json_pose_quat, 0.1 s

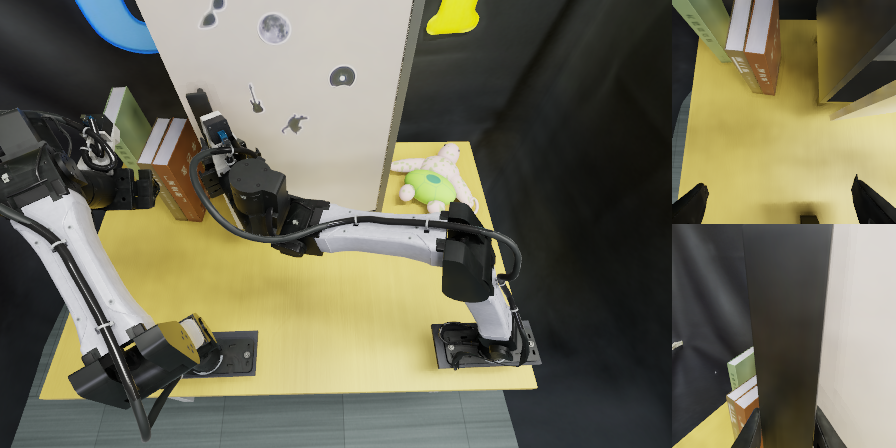R 289 231 493, 87 48 6, 48 -88 0, 30. L 232 392 435, 60 0 -80, 0 -100 -1, 90. Camera -167 39 963, 51 -2 -86, -4 -100 0
{"right": {"position": [0.289, 0.231, 0.493], "rotation": [0.183, -0.663, -0.170, -0.706], "gripper": 0.030}, "left": {"position": [0.232, 0.392, 0.435], "rotation": [0.002, -0.949, 0.002, -0.316], "gripper": 0.090}}

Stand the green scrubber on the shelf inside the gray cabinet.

{"right": {"position": [0.328, 0.236, 0.492], "rotation": [0.125, -0.669, -0.132, -0.720], "gripper": 0.000}, "left": {"position": [0.234, 0.391, 0.436], "rotation": [-0.001, -0.947, 0.006, -0.320], "gripper": 0.091}}
